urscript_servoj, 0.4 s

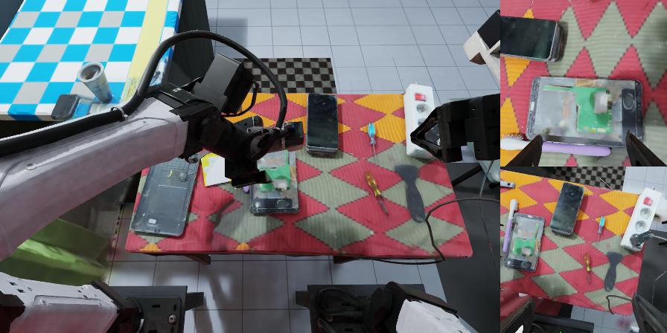R joints -19 67 82 -80 -13 -26, 238 -269 260, 46 9 -88, 18 -98 -1, 90. L joints -32 95 62 -34 25 52, 280 -30 88, 9 -55 -83, -100 -4 -8, 77. Camera 52 -1 552, 42 0 -91, -1 -100 0
servoj([-0.3365, 1.1765, 1.4285, -1.4007, -0.2352, -0.4561]) # right
rq_move(4) # right
servoj([-0.5640, 1.6562, 1.0893, -0.5875, 0.4393, 0.9024]) # left
rq_move(41) # left

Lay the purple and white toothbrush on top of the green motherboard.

servoj([-0.0798, 1.2357, 1.3365, -1.3074, -0.1442, -0.1770]) # right
rq_move(2) # right
servoj([-0.3863, 1.4465, 1.0379, -0.7351, 0.4904, 0.8940]) # left
rq_move(39) # left
